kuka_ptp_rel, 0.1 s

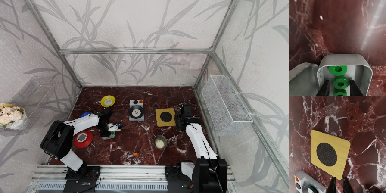R joints 0 70 48 -39 0 76, 296 -309 122, 48 -1 -88, -86 -22 -47, 13. L joints -23 97 54 -47 0 55, 251 201 18, -1 0 -100, -98 -21 1, 29. Camera -107 -85 905, 63 1 -78, 1 -100 -1

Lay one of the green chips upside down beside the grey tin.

R: GRIP(13.7)
L: PTP_REL {A1 0.00, A2 0.02, A3 -0.07, A4 0.01, A5 0.00, A6 0.05}
L: GRIP(29.1)
